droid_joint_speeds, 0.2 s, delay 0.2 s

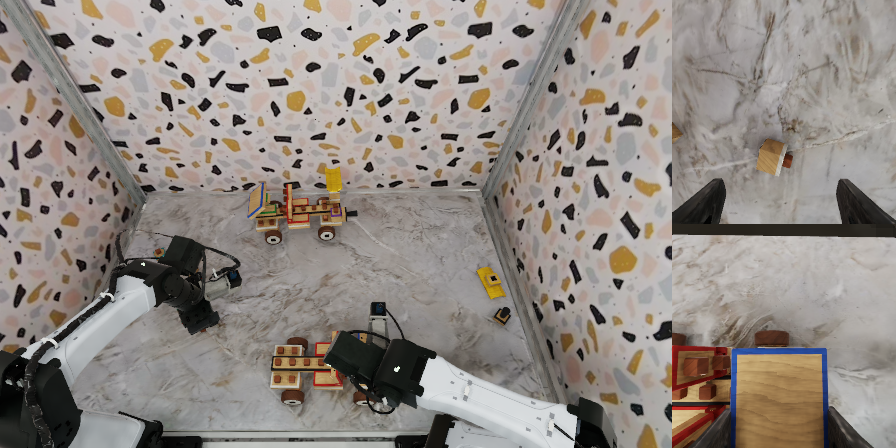R joints 62 60 49 -63 26 60, 159 -161 140, 52 2 -85, -2 -100 -4, 63. L joints -16 83 61 -53 1 46, 285 221 112, 24 -7 -97, -86 -48 -18, 77. Camera -118 -107 907, 63 2 -77, 0 -100 -3

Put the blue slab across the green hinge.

[0.02, -0.01, -0.01, 0.01, 0.04, 0.03, 0.76, 0.00, 0.00, 0.00, 0.00, 0.00, 0.00, 0.17]
